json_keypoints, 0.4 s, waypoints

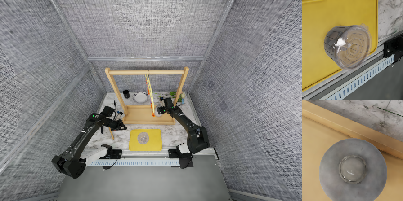R 369 -162 161, 58 26 -77, 41 -91 0, 92. L 146 150 216, 0 -68 -74, -7 -73 68, 0. Camera -125 -58 892, 63 0 -77, -1 -100 -1
{"right": {"points": [299.2, -193.9, 253.1, 346.6, -111.4, 161.1, 392.3, -213.3, 161.0]}, "left": {"points": [146.9, 230.9, 304.2, 145.6, 142.2, 222.7, 147.1, 156.9, 209.2]}}

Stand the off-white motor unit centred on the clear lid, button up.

{"right": {"points": [325.4, -181.8, 216.3, 373.1, -98.6, 124.9, 419.3, -200.8, 124.8]}, "left": {"points": [147.0, 230.9, 304.2, 145.6, 142.0, 222.9, 147.1, 157.0, 209.0]}}
